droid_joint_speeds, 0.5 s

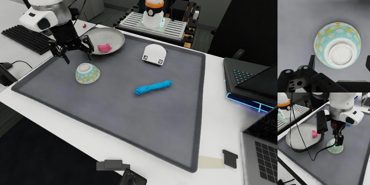R joints -10 31 2 -100 -2 132 -48, 658 -95 82, -1 -1 -100, -64 77 0, 88. Camera 900 302 416, -51 -23 -83, -43 90 2

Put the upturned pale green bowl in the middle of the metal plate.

[0.01, 0.04, 0.01, -0.01, -0.01, 0.05, 0.03, 0.00]
